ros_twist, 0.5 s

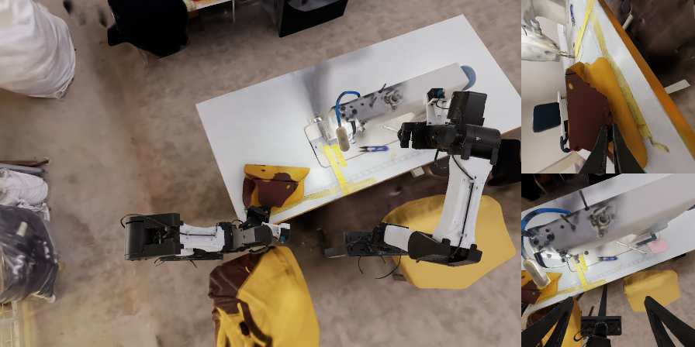R 271 -354 309, 45 0 -89, -1 -100 -1, 95. L 122 54 43, 65 -49 -58, -60 13 -79, 9. Camera -77 91 1123, 29 -1 -96, -2 -100 1

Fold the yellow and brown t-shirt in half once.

right_twist: {linear: {x: 0.000, y: 0.000, z: 0.000}, angular: {x: 0.00, y: 0.00, z: 0.00}}
right_gripper: {position: 0.095}
left_twist: {linear: {x: 0.000, y: 0.001, z: 0.000}, angular: {x: -0.01, y: 0.00, z: 0.00}}
left_gripper: {position: 0.006}
